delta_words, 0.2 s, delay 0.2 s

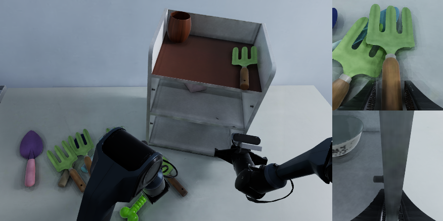R 298 660 504, 15 43 89, 99 -1 -17, 11. L -68 710 457, -42 57 71, 89 10 44, 33. Camera 728, 6 71 70, 100 -8 0

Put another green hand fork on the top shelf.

R tipaway 0 close 11 L down 1 tipaway 0 close 33
